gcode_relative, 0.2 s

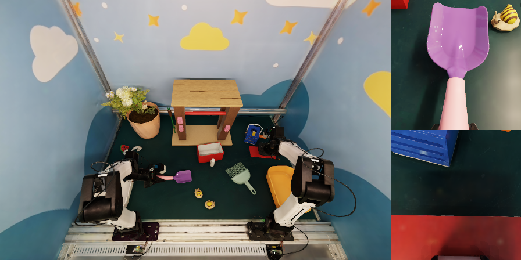R 404 -367 77, 43 -5 -90, -11 -99 1, 34. L 233 208 71, 11 -78 -61, -99 -15 1, 22. Camera -105 57 884, 64 -2 -77, 0 -100 2

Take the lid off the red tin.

T1 G91 G1 X4.5 Y-21.2 Z-10.2 A0.0 B-1.1 C1.5 S16.8
T2 G91 G1 X0.0 Y0.0 Z0.0 A0.0 B0.0 C0.0 S4.3
